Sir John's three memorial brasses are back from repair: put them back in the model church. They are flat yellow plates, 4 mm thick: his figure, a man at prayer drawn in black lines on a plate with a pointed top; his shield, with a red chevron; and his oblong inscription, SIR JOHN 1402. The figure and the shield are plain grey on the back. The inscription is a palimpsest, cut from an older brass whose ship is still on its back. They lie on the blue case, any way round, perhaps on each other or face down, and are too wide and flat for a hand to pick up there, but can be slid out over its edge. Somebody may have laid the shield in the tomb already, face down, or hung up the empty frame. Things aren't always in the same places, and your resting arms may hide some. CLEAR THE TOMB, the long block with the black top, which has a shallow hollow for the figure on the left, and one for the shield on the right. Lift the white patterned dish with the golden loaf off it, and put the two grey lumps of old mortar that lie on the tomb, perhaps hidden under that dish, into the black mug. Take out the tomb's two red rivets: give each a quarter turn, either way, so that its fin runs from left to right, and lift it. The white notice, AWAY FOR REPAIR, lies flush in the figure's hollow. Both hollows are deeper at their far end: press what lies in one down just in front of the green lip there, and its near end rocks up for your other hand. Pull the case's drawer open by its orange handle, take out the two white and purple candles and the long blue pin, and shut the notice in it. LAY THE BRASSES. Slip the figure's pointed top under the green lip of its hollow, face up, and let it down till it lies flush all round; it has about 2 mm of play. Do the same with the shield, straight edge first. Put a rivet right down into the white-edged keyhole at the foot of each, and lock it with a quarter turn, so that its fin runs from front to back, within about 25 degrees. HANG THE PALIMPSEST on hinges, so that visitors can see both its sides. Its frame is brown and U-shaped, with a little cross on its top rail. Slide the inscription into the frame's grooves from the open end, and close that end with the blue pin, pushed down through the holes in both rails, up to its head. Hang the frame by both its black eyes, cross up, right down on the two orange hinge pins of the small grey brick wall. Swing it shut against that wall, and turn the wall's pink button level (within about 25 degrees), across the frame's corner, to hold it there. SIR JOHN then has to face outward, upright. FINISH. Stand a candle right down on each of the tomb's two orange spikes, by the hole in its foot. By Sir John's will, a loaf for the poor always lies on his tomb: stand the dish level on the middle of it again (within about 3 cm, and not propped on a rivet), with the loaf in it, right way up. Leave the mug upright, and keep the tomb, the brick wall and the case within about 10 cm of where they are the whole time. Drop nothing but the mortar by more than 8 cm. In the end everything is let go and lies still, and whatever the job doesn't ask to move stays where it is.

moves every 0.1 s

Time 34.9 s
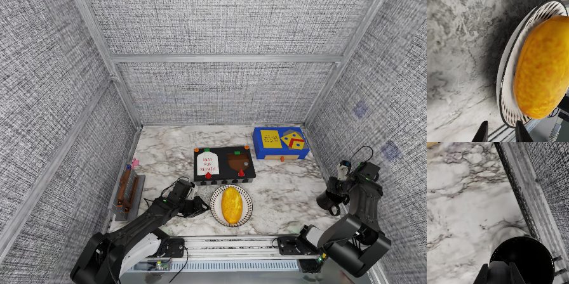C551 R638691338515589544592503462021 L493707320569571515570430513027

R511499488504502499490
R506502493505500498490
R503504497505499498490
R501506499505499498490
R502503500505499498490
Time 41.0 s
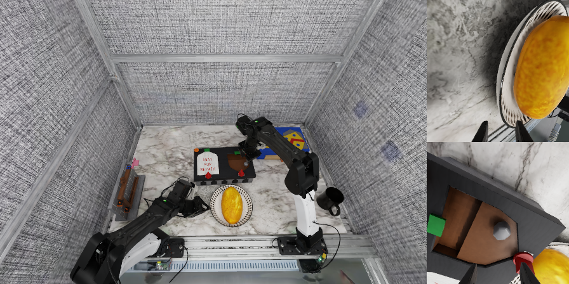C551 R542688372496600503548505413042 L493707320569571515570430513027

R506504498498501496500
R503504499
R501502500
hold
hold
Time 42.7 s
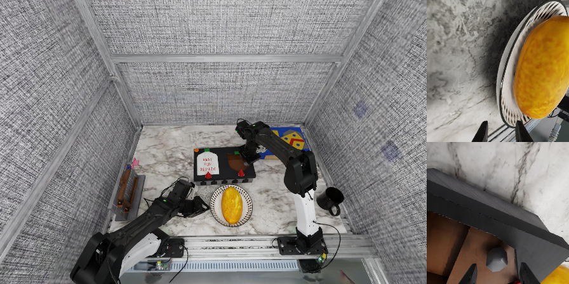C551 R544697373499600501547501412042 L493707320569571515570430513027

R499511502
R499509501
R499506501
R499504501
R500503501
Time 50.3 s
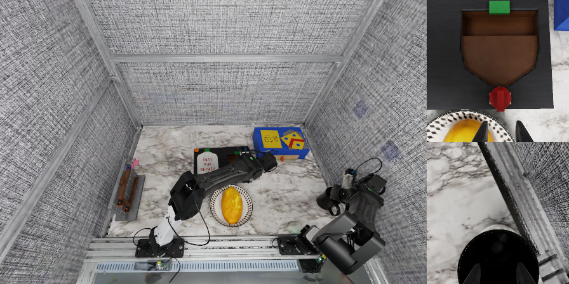C551 R643696333519586547591503458035 L536686358498586551600499506027

hold
hold
hold
R502499500
R502499500
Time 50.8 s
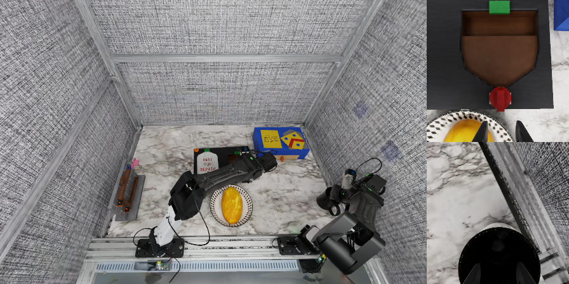C551 R643697333518587546591504458035 L536686358498586551600499506027

R502499500
hold
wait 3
L500507504
L499512508
L499515510
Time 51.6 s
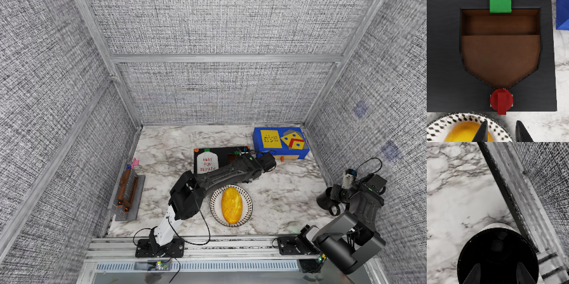C551 R643696333518587546590503457035 L535689359498586550600499506027

L501514511
L503510508
L504508506
L503507505
L502508505
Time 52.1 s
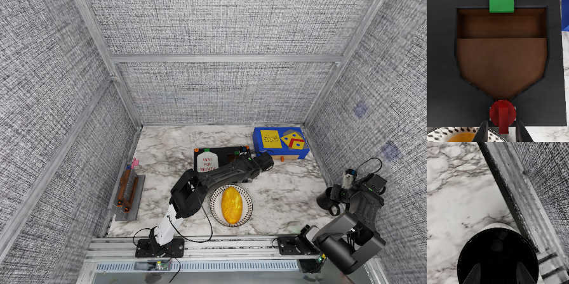C551 R643696333518587546590503457035 L535692361498586550600499506027

L502509506
L502509506
L502506505
L502504503
L502502502
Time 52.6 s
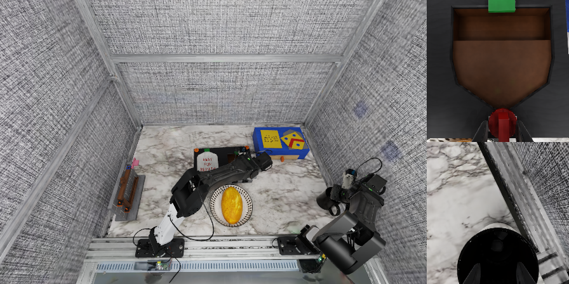C551 R643696333518587546590503457035 L535695363498586551600499506027

L502501501
hold
hold
L501501500500500500473
L500500500500500500473
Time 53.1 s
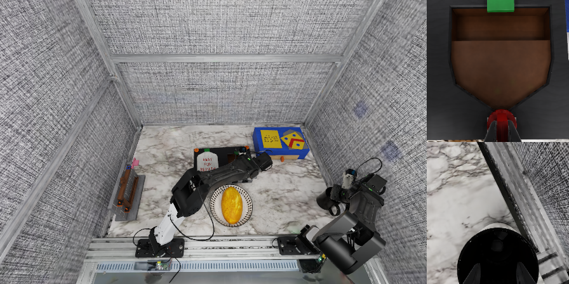C551 R643696333518587546590503457035 L535695363498586551600499506009

L500500500500500500489
L500500500500500500492
L500500500500500500492
L500499500500500500492
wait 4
L507500501500516499492
L513499501501532499492
L512500499501541498492
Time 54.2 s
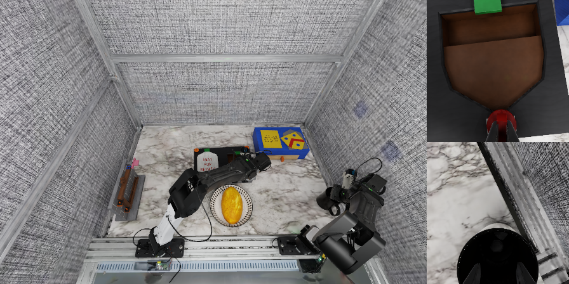C551 R643696333519587546590503457035 L536695363504586551600501490008

L511499499500543498492
L511500497500543498492
L510500496500543499492
L509501494500544499492
L508501493500544499492
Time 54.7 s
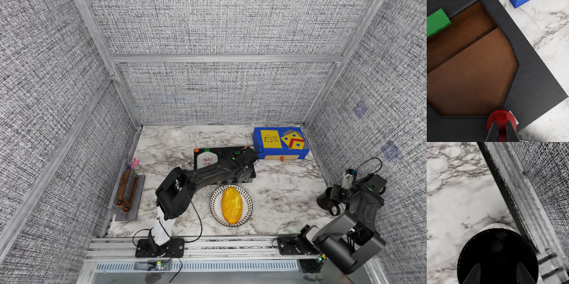C551 R643696333519587546590503457035 L537695363527587542584500445008

L507502491500544499492
L505502490500544499492
L504503489500544499492
L502503489500544499492
L501504488500543500492
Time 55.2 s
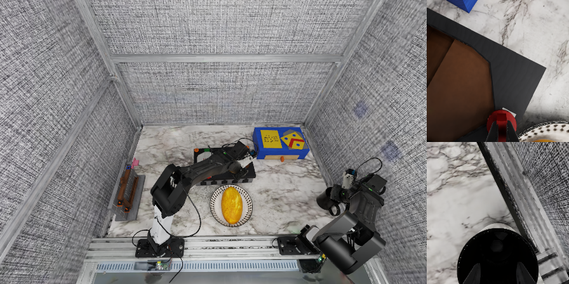C551 R643696333519587546590503457035 L538695361544586524548500412008

L500504487499543500492
L501502493499538501492
L503501499499533500492
L502501499499522500492
L502501498500514499492
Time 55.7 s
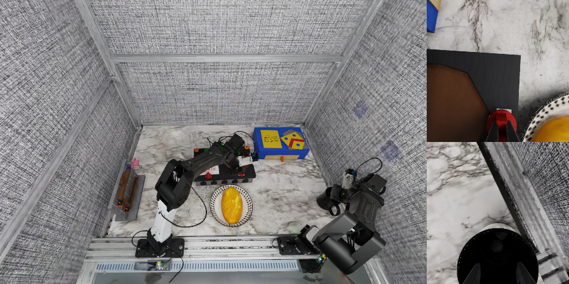C551 R643696333519587546590503457035 L539695360550586505512499401008

L502501498501507499492
L502501499500504499492
L502501499
L502501499
L502501499
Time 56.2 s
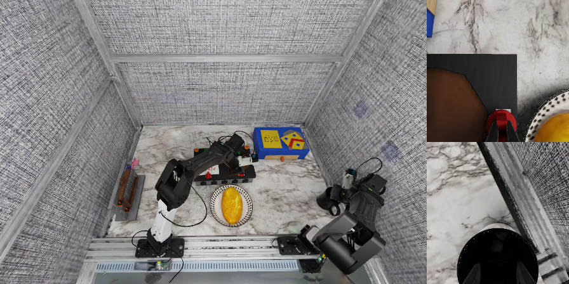C551 R643696333519587546590503457035 L539695360551586503507500400008

L502501499
L502501499
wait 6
L501494499
L501487499
L501480499
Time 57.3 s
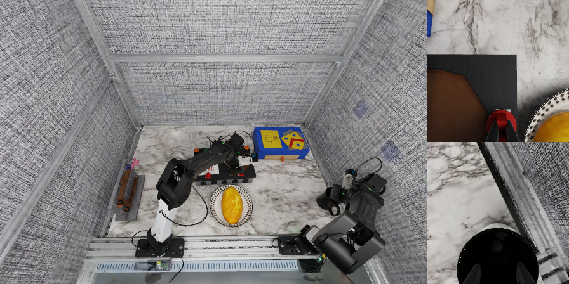C551 R643696333519587546590503457035 L539695360550587502507498400008

L501474499
L500475499
L500479499
L500484499
L500486499
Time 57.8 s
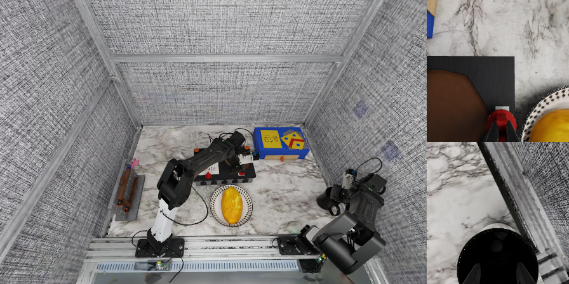C551 R643696333519587546590503457035 L539692360549587501507497400008

L501485499
L501485499
L501486499
L501487499
L500488499
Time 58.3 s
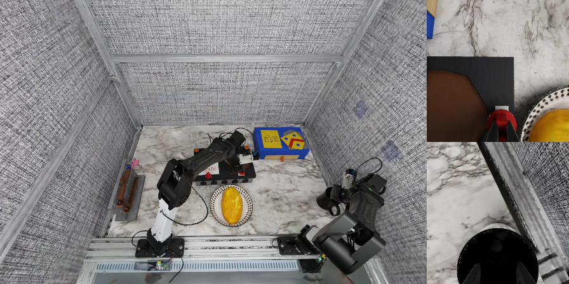C551 R643696333519587546590503457035 L539692360549587501507497400008

L500488500
L501489500
L501492500
L500496500
hold
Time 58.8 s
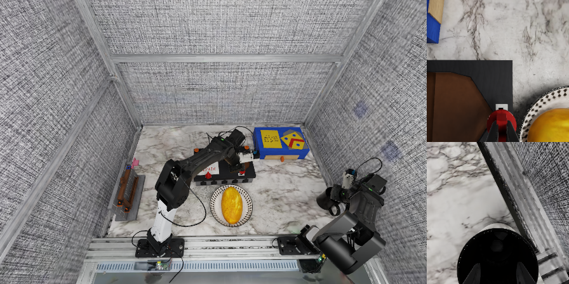C551 R643696333519587546590503457035 L539688360551586503507499400008

L500502500
L500502500
L500502500
L500502500
L500502500
L500502500
L500502500
L500502500
L500502500
L500502500
L500502500
R500489500 L497490501
R499478500 L494478501500498501492
R499476515501496500500 L482474503500494501492
R496481527501492500500 L470476505500490500492
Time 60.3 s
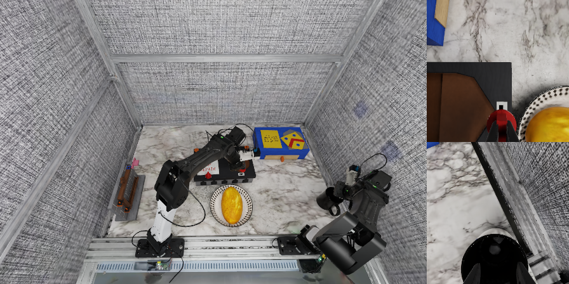C551 R645690336520585549591502459035 L538683360552585504508499400008

R493493527500492502500 L467485505499490501492
R492498530499492503500 L461490506499488502492
R494495534501492502500 L460494506499487502493
R496491541502490501500 L458497504499486503492
R496491544503490500500 L455494506500484503493
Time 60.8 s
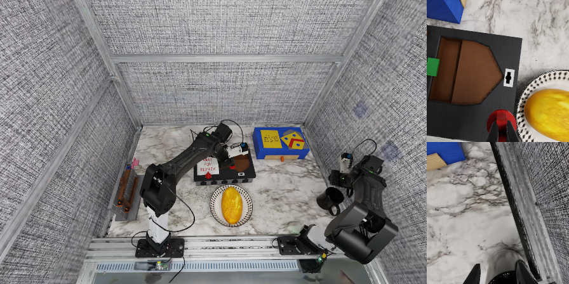C551 R642688350512586550596503472035 L524678361551585510522498402008

R495492545504490500500 L455491507501484502493
R493492547504490500500 L453492507501483502492
R495494536503492500500 L462495506501486502492
R495494537503492500500 L462497505500486503492
R493495539503491501500 L461498504500486503493
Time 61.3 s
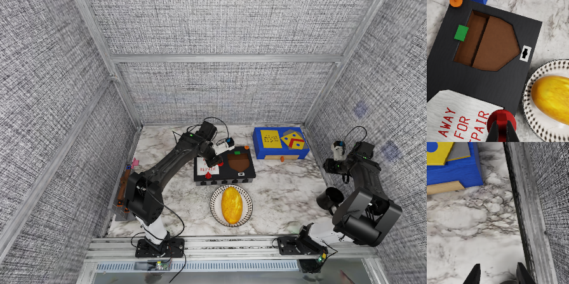C551 R640686365506584554599503484035 L509674363549585519538498408008

R490496546503489501500 L454499503499484503493
R491497537503491501500 L460498502500486503492
R490498536503491501500 L461498500500486503492
R489498538503491500500 L460499498499485503493
R487498545503489500500 L453500497498483503492
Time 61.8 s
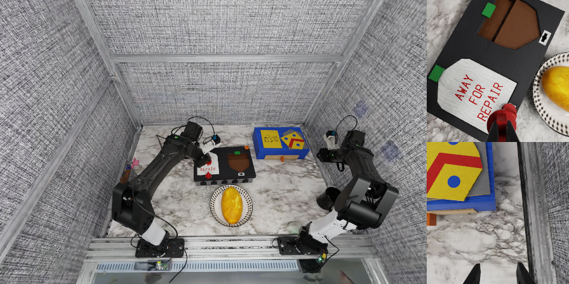C551 R637685381499583556600504496035 L495671363546585527553499415008

R488500537503490500500 L460501498499485503492
R487502535502490500500 L460501496499486503493
R486502537502489500500 L459502495498485503492
R483502544503488500500 L453502494498483503492
R484504535502490501500 L461502495498485503493
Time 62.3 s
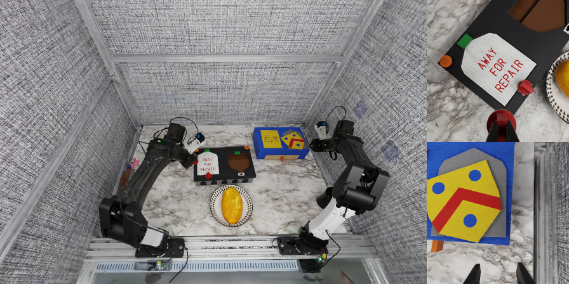C551 R632685397492581558600504508035 L479668362540585536568499427008

R483506533501490501500 L462502493498486503492
R483505535502489501500 L460503492497485503492
R480505541502488501500 L453505490497482503492
R480508531500489501500 L461505491497485503493
R478510529499489501500 L476505493497491503492
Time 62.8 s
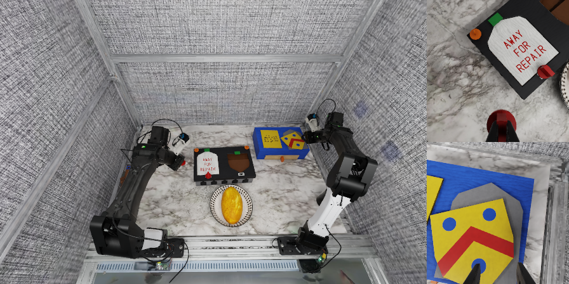C551 R626685412485578560598503520035 L466667360533584542580499440008

R477511529499489502500 L488506497497495502492
R476512534500488502500 L493509498497497502492
R478514527499489502500 L493508499497497502492
R478515521498490502500 L493508499497497503493
R480513517498491502500 L493507499498497502492
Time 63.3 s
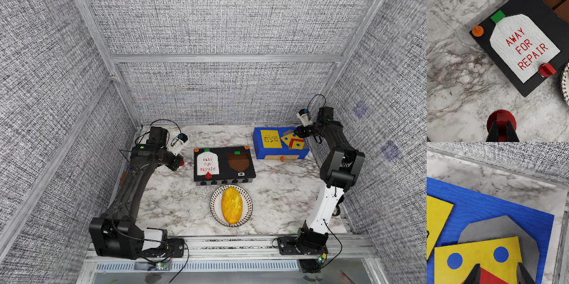C551 R620687424478577560595503531035 L465667359532585542581499441008

R482511516498492501500 L494507499498498502492
R483512514498493501500 L496506499
R484513510497494502500 L498502500
R486513507497495502500
R488513506497495502500
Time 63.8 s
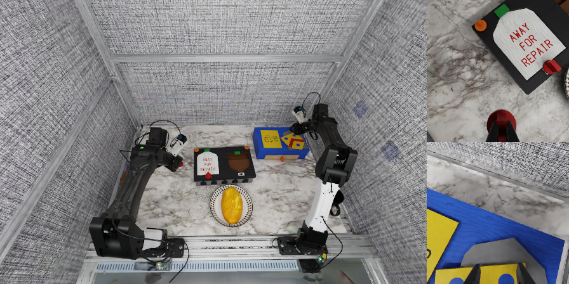C551 R616688430475576560593502537035 L463668359530586541582499442008

R489512505497495501500
R489512505497495501500
R488512505497495501500
R488513503497496502500
R490513501497497502500
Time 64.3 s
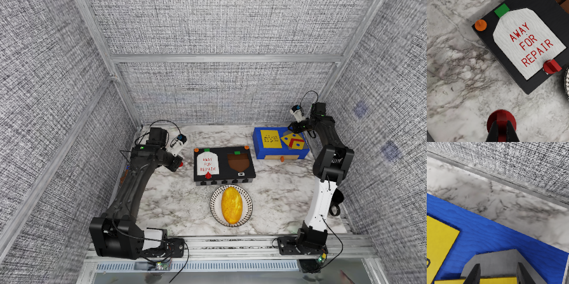C551 R614688433473576560592502539035 L463668359530586541582499442008

R492512499497497502500
R494511499497497501500
R494512499497498501500
R494512499497498501500
R494510498497498501500
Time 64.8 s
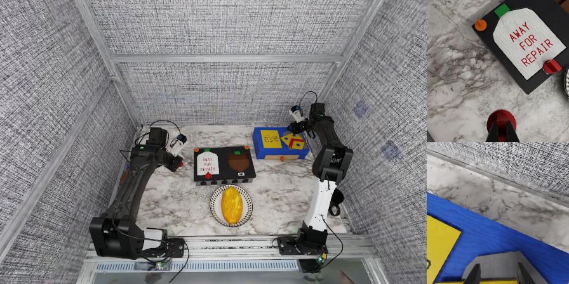C551 R613690433472576558591503540035 L463668359530586541582499442008

R495507498497498501500
R498503499
hold
R501498500
hold
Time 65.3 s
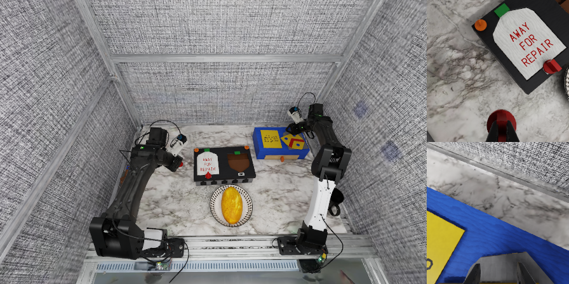C551 R612692433470577556591504542035 L463668359530586541582499442008

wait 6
R501502499
R501506499
R500510499
R500514499
R500511500
R501507501
R501504502
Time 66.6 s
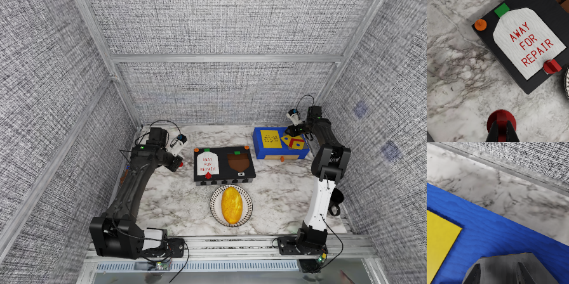C551 R612695432470578555591505542035 L463668359530586541582499442008

R501505501
R500506500
R500507500
R500506500
R501506500
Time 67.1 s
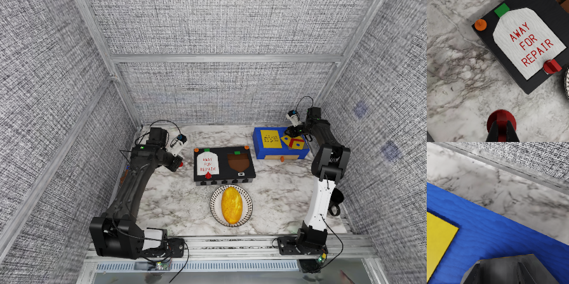C551 R612697432470578556591505542035 L463668359530586541582499442008

R501506500
R500507500
R502507495
R504507491
R506507486499502499500
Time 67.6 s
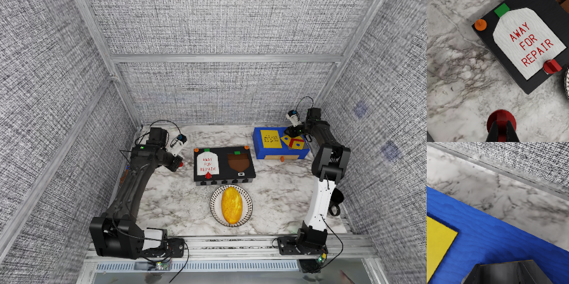C551 R611697433469575558590504543035 L463668359530586541582499442008

R506508483498502499500
R508508482496506499500
R511508483496510500500
R513508483495513500500
R516508482495516499500
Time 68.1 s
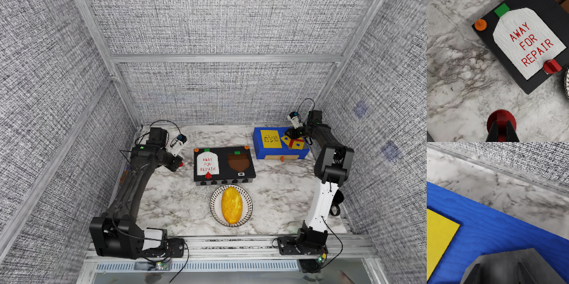C551 R612697431471574561592504539035 L463668359530586541582499442008

R517508483495517499500
R518508483495518499500
R518508483495518499500
R519508483495519498500
R517508484495516498500
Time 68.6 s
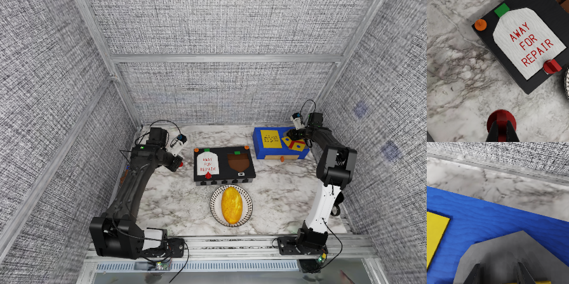C551 R615697428479574564597505526035 L463668359530586541582499442008

R516508484495515498500
R515508484495515499500
R513508484495514499500
R513508482495514499500
R512509481495515499500
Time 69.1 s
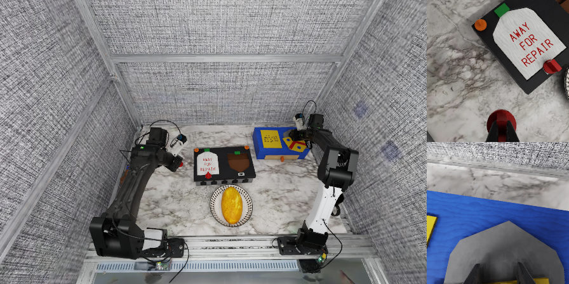C551 R618697426486573566599505515035 L463668359530586541582499442008

R511509482495513499500
R509509484494511500500
R508509486494508500500
R506510487494507500500
R505509487495506499500
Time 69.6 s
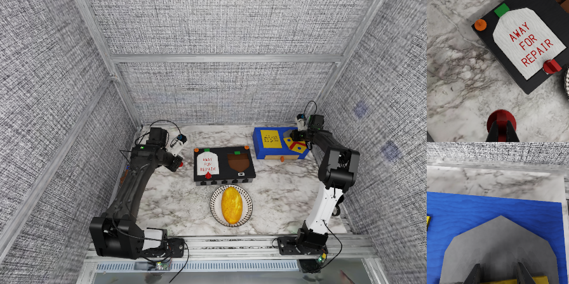C551 R619697425490574567599505509035 L463668359530586541582499442008

R505509487495506499500
R505509487495505499500
R503509490495503500500
R501509493496502500500
R499509494496501501500
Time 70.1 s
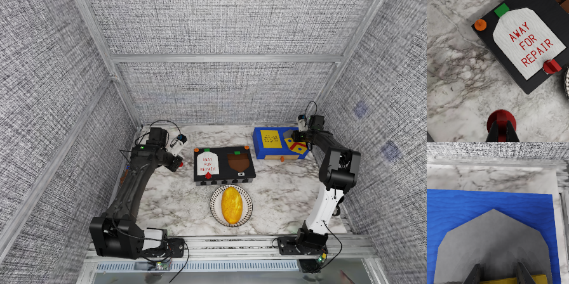C551 R621697423494574567600504505035 L463668359530586541582499442008

R499508494496500501500
R499508495497500501500
R499508496497500501500
R499498501497500501500
R498489508497500501500
R498469508
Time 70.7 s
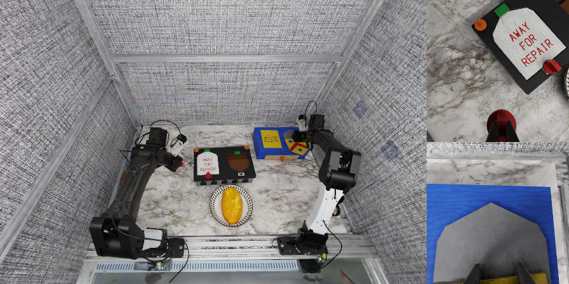C551 R621697421495578562600504502035 L463668359530586541582499442008

R499451510
R502438506513490492512
R504432503524482483512
R504434496530475475511
R508424500538471470506
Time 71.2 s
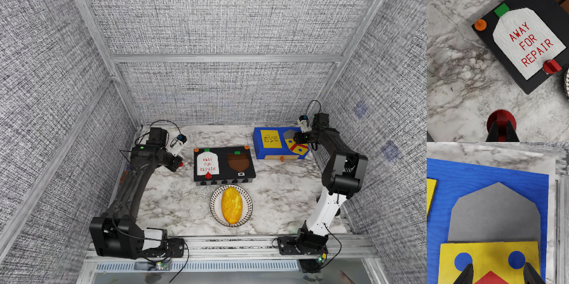C551 R621691413495580560599495514050 L463668359530586541582499442008

R510419506544469465500
R508421507546469462500
R505428504546469458500
R503431502545470456500
R502433496545472453500
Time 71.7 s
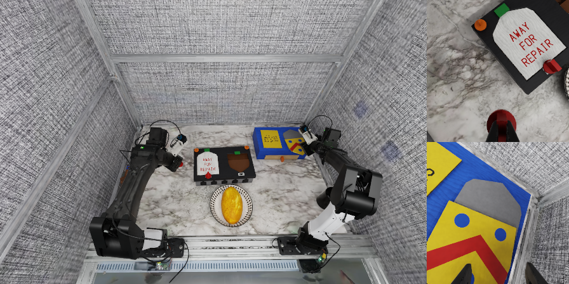C551 R624685403497561579582456537052 L463668359530586541582499442008

R502433492545474450500
R499437485543476448500
R498441480542478446500
R495451473539480447500
R493459468537482447500
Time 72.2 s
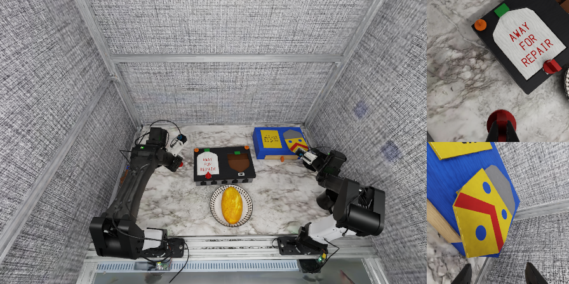C551 R624688387498540592544418537052 L463668359530586541582499442008

R491469472532485454500
R491475478529488460500
R493477499526490468500
R497482516524492475500
R500484532522493480500
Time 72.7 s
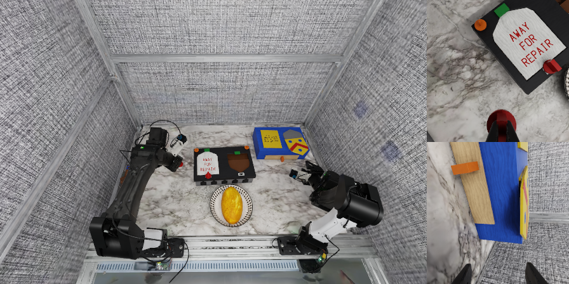C551 R622702377499533594518407533052 L463668359530586541582499442008

R501483538522495483500
R501468534523495485500
R504455528524497486500
R505448520523497487500
R503453517520497488500
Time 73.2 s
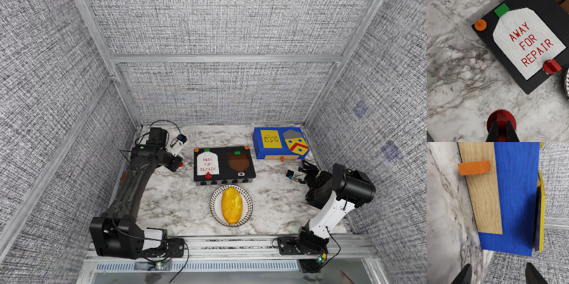C551 R621706382498528596513405528052 L463668359530586541582499442008

R502459516517497490500
R502461515516497490500
R501465513514497491500
R499472508512497493500
R497479504509497495500
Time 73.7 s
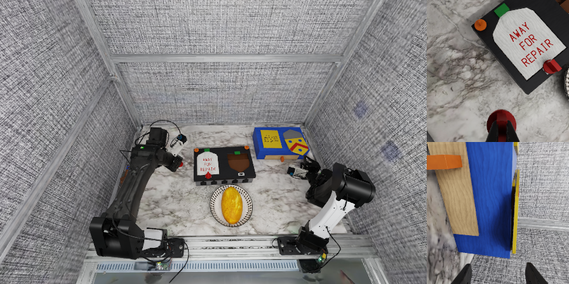C551 R622699385499519598506402519052 L463668359530586541582499442008

R498485503507498497500
R499490502504499498500
R499495501
hold
hold
